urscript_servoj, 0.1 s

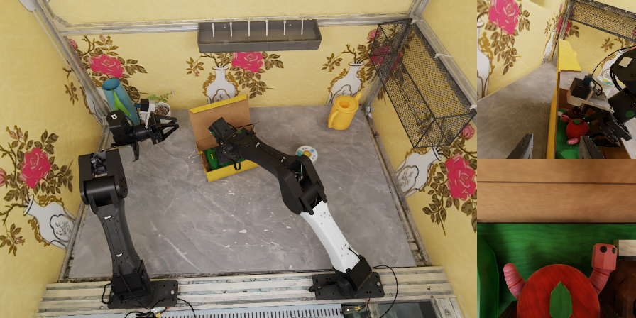R joints 39 145 127 -46 12 18, 480 40 38, 45 11 -89, 30 -95 4, 57. L joints 10 134 86 47 83 -13, 530 231 175, 30 -95 0, -92 -29 25, 35. Camera -122 11 919, 55 0 -84, -3 -100 -2
servoj([0.6784, 2.5317, 2.2104, -0.8025, 0.2032, 0.3196]) # right
rq_move(91) # right
servoj([0.1739, 2.3324, 1.5039, 0.8136, 1.4428, -0.2297]) # left
rq_move(154) # left

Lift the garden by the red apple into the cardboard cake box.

servoj([0.6783, 2.5356, 2.2222, -0.8105, 0.2032, 0.3193]) # right
rq_move(55) # right
rq_move(150) # left
